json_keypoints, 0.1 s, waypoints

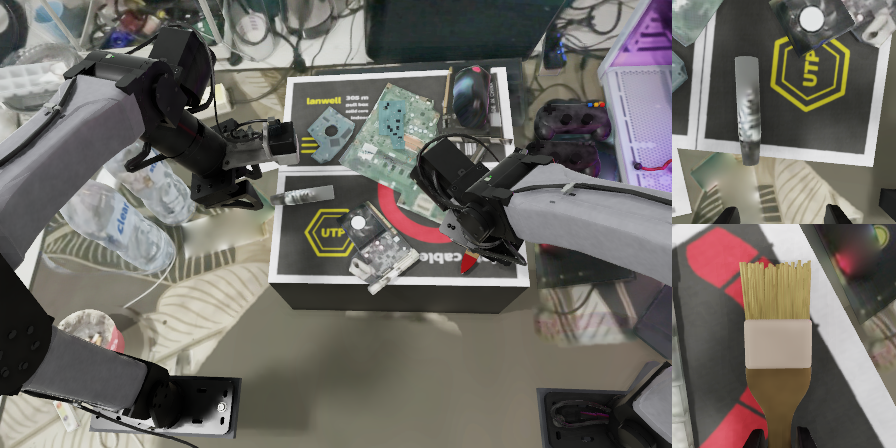R 255 -147 15, 26 -18 -95, -50 -86 3, 18. L 286 180 109, -3 -38 -92, -99 -12 8, 48. Camera 1 -4 701, 36 11 -93, 4 -99 -10
{"right": {"points": [223.6, -125.0, 128.6, 264.4, -130.0, 14.2, 245.1, -163.1, 15.2]}, "left": {"points": [289.4, 226.1, 219.8, 252.8, 176.4, 111.5, 319.7, 184.3, 106.3]}}

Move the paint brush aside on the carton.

{"right": {"points": [223.6, -125.0, 128.6, 263.4, -131.7, 14.3, 246.1, -161.4, 15.2]}, "left": {"points": [307.0, 213.6, 208.1, 279.9, 164.7, 96.8, 346.2, 174.5, 96.5]}}
